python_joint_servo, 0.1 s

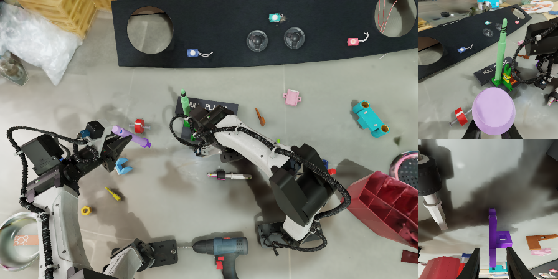R joints 34 111 80 -73 19 -52, 280 -105 78, 0 -39 -92, 100 -2 1, 30. L joints 25 78 54 -34 66 56, 325 211 225, 58 -74 -35, -79 -62 0, 22. Camera 87 17 829, 30 -5 -95, -15 -99 0
right.servo_j([0.598, 1.933, 1.398, -1.266, 0.328, -0.914])
right.gripper.move(0.030)
left.servo_j([0.435, 1.359, 0.942, -0.602, 1.152, 0.972])
left.gripper.move(0.022)

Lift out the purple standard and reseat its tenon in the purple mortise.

right.servo_j([0.609, 1.970, 1.396, -1.281, 0.386, -0.894])
right.gripper.move(0.031)
left.gripper.move(0.000)
